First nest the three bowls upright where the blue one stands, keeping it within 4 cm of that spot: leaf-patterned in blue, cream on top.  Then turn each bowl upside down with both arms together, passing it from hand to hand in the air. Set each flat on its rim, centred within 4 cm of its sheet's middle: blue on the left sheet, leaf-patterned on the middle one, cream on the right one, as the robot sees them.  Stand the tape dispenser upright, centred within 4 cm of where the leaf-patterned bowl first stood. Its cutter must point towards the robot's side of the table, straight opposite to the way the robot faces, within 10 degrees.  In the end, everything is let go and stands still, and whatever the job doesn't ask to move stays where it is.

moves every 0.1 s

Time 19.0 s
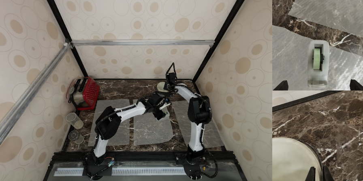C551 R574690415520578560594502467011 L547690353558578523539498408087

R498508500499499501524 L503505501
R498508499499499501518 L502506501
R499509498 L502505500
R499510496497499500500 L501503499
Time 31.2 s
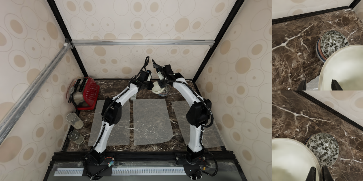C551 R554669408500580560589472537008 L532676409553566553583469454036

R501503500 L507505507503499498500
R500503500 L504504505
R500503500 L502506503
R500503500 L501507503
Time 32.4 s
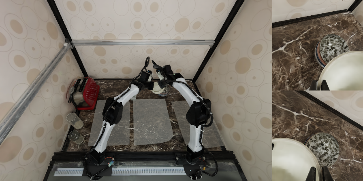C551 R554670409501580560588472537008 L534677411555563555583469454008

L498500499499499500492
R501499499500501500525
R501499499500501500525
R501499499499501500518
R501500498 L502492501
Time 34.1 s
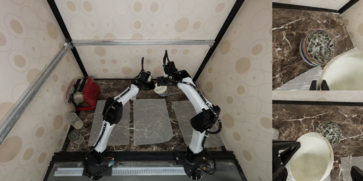C551 R553653394499580560600503497088 L539676406567560543573440469008

R502483472504536535500 L515500488462494470493
R501486473504536536500 L515505487460495471493
R501489479503530531500 L514507488464497476493
R500490483503525526500 L512506490469499481493
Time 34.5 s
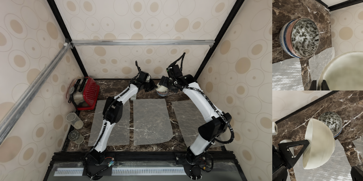C551 R555649386496578563588532465088 L543676403580553529555417498008

R498491491503515518500 L507504493479500487493
R496495495502508511500 L503502497487500492493
R497497498501503506500 L500502499493500496493
R497498498501501504500 L498503500496500498493
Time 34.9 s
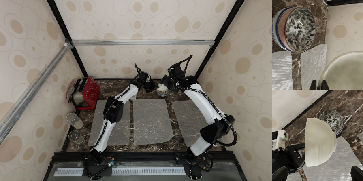C551 R555648384495577564580541457088 L545675402584549523549413508008

R497498497 L498505501497500499493
R497498497 L497505501
R497498497 L497506501
R498497498 L498506501
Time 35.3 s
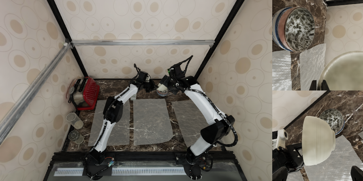C551 R554648384494576564579543456088 L544675402585548523547412510008

R499497499 L499507500
L500506499
L500505499
L500503499
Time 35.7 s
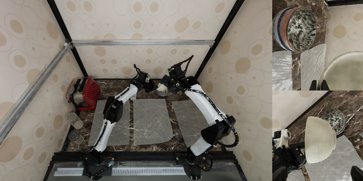C551 R554647384493576565579544457088 L544676402585549522547413510008

L500502499
L500502499
L500502499
L500502499
L500502499
L500502499
L500502499
L500502499
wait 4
R503513508500500499500
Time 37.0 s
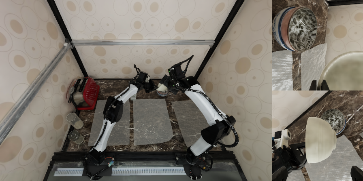C551 R554648384493576565579544457088 L544676402584549522548413511008

R506525517500499498500
R505533525
R502533532
R497531536
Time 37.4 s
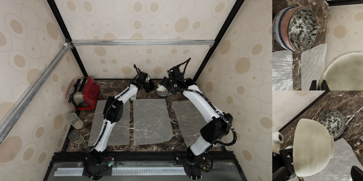C551 R555656389494576564580542458088 L544676402584549522548413511008

R494532535
R496523525
R498514516
R500507509
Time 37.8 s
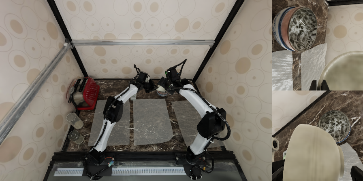C551 R554662395493576565580543459088 L544676402584549522548413511008

R500506507
R501507506
R501507505
R501508504
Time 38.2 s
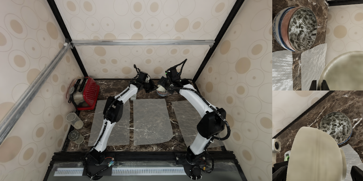C551 R554662396493575566580543459088 L544676402584549522548413511008

R501507503
R500505502499500500460
R500502500500500500460
R500500500500500500460
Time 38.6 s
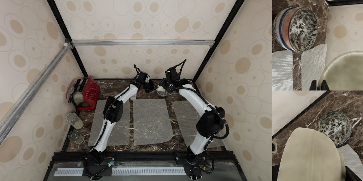C551 R554664396493576565580543458062 L544676402584549522548413511008

R499499500501500500460
R499499500501500500460
R499499500501500500460
L500499499499500500525
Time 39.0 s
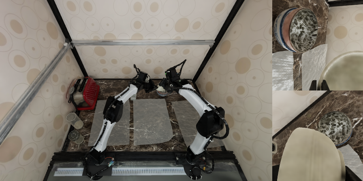C551 R554664396493576565580543458062 L544676403584549522548413511010

L500499500499500500525
R501498499 L500499500499500500518
R500494501
R500492502
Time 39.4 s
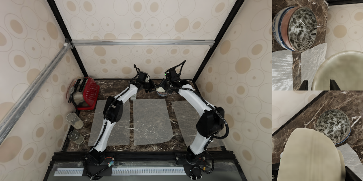C551 R554665396493577564580542458062 L544676402585548522547413510031

R500492502
R501493502 L492498503
R501493502 L483496505
R500493502 L471489507
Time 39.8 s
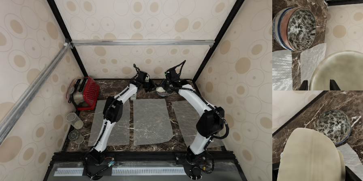C551 R554665396493577564580542458062 L543675403585549521547413511031

R500493502 L460482511
R510497495499502494490 L461477510
R520501488495504487490 L468475506
R536509476489507477490 L484478497503503500500
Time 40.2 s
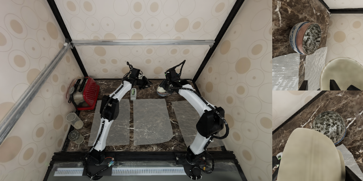C551 R557666395500578562582536455062 L530673409583550523548413515031

R549514466485508468490 L494482493503503500500
R557521458480508462490 L501483490503503499500
R561523453477508459490 L501483491503503499500
R563525450475506457490 L501483492503502499500
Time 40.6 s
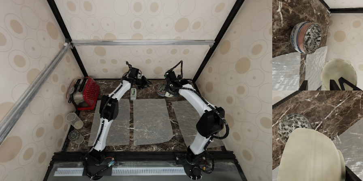C551 R571669386529582550584503446062 L529673409584550522548413514031

R564528448472505455490 L501484492503502499500
R565531446469503455490 L501486493503502500500
R565528447468501454490 L502493495
R565526448467499455490 L502503497
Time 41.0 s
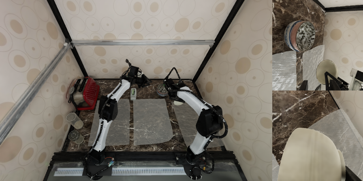C551 R586677373559575530576460449062 L529667407585548523547412510031

R566522449466498455490 L501508499
R566519451465497455490 L500507501
R565515452464495455490 L500507502
R560514455464493457490 L500506502
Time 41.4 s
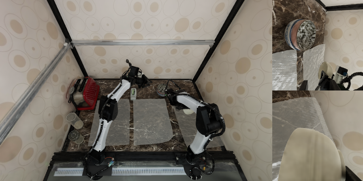C551 R604686360583555513556424467062 L530667407585549522548413510031

R556512458465492459490 L500505502
R546515467469492465490 L500505502
R537518475473492470490 L500505502
R524522485480493478490 L500505502
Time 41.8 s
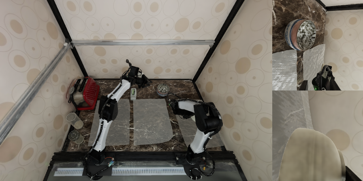C551 R617695350594534506534406491062 L530667407585549522548413510031

R516524490485494483490 L500505502
R510523494489495487490 L500505502
R507523493491496489490 L500505502
R506513492492497491490 L500503502
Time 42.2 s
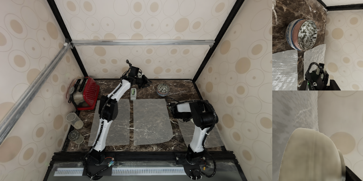C551 R618703350596528508528404496062 L530669407584549522548413511031

R506504491492498491490
R505501489492499493490
R505501488491500494490 L499497501
R505501487490500494490 L499497501
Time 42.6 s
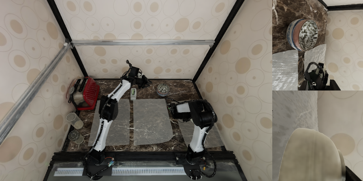C551 R619704351596526509526404495062 L530669407584549522548413511031

R505500487490500494490 L499497501
R506499488490499502518 L499498501
R507498489491499510518
R507497492493500518516
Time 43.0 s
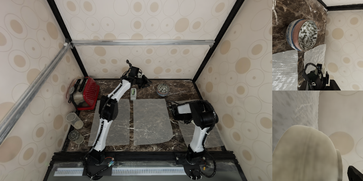C551 R620704348597525508525403502079 L530669407584549522548413511031

R503496500496500523500
R488500501497499520500
R474505499496498516500
R462505497496498512500
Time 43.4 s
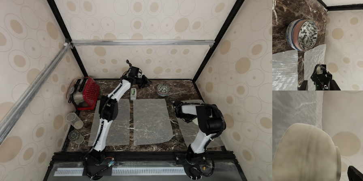C551 R619702348591540507540408502079 L530669407584549522548413511031

R455503496497499509500
R454504491497501506500
R456504486496503505500
R470492484496505504500
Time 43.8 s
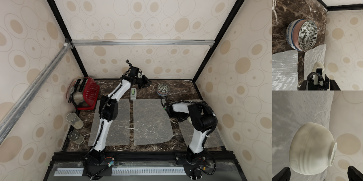C551 R604702350589543512543410504079 L530669407584549522548413511031

R484480484496506504500
R489468489496506505500
R487460495496505508500
R478459507498505514460
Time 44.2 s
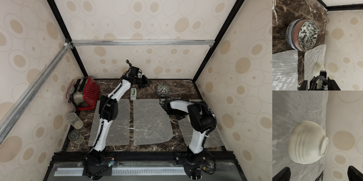C551 R600693352588546509546411501069 L530669407584549522548413511031

R471463515499504519460
R461475526498502527477
R455486533497500532500
R448496542497495537500
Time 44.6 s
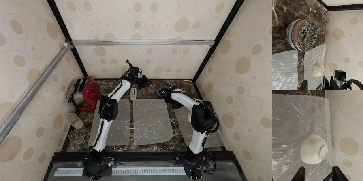C551 R589682365575564515566425492037 L530669407584549522548413511031

R444505547497492539500
R441510551499486540500
R439509556503483541500
R437506559508479540500
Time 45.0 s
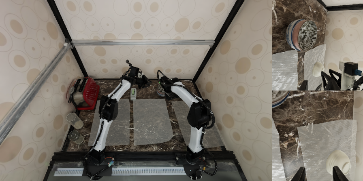C551 R576681382548584524587452496037 L530669407584549522548413511031

R434503564512475539500
R432501567516472537500
R430498570519470536500
R438495561519472530500
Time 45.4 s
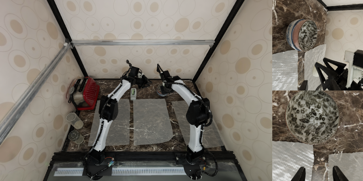C551 R562684399514590542597479511037 L530669407584549522548413511031

R445490552518475525500
R459488535514482518500
R470488523509487513500
R478490514506490510500
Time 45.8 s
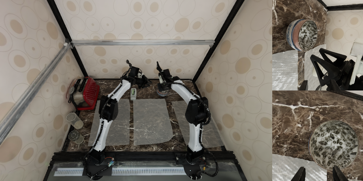C551 R554683408498586552597490521037 L530669407584549522548413511031

R482492510504492508500
R485493509504493507500
R486494508503494506500
R488494507503495505500
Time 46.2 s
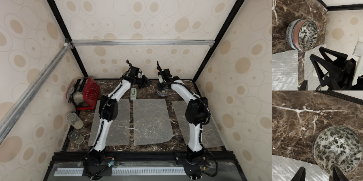C551 R552682409492584553597493525037 L530669407584549522548413511031

R491496504502497504500
R495498502501498503500
R497499500
hold
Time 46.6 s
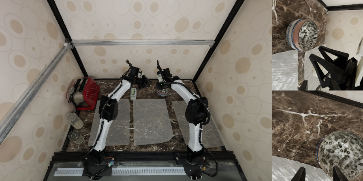C551 R550681410488583554596496527037 L530669407584549522548413511031

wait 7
R501506503501501499500
R501513507502501498500
R501524513504501497500
R500536517504500496500
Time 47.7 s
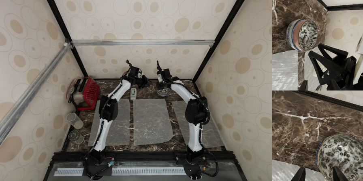C551 R550683413489581557596495527037 L530669407584549522548413511031

R500541516503500496500
R499538514502500497500
R499531511503500498500
R499526510503500499500
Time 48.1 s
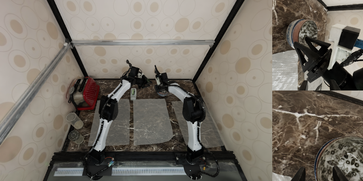C551 R549695416490581558596492527037 L530669407584549522548413511031

R500518506
R500512504
R501508502
R501506501
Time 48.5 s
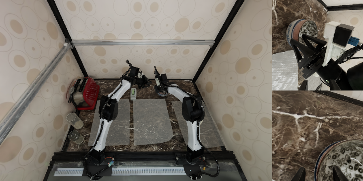C551 R549697417490580559596492527037 L530669407584549522548413511031

R501507500
R502508499
R502508498
R501507498
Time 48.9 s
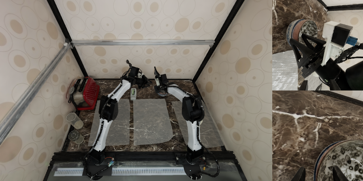C551 R549698417491580559596491527037 L530669407584549522548413511031

R501504499499500499464
R500501500500500499464
R500500500500500500487
R500497500501500500495
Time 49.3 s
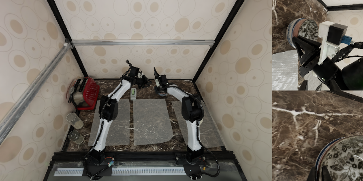C551 R550700417491581558596491527006 L530669407584549522548413511031

R500496500501500500495
R500496500501500500495
R500483500
R500469500
R500446500500501501495
R499425501500502503495
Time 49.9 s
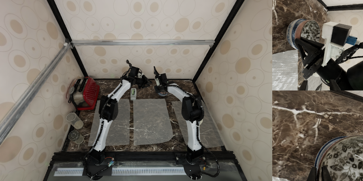C551 R550694417492582556596491527006 L530669407584549522548413511031

R498419501500504508495
R498429495496507513495
R499455485488510519495
R500476480482513524495
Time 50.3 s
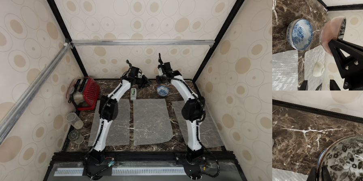C551 R549670419485580559598503520006 L530669407584549522548413511031

R498494477476516530495 L502500494506498504540
R495500475474519534495 L504500488512497508540
R492498475473520536495 L508498480523495515537
R489492475473521537495 L515491476534494519517
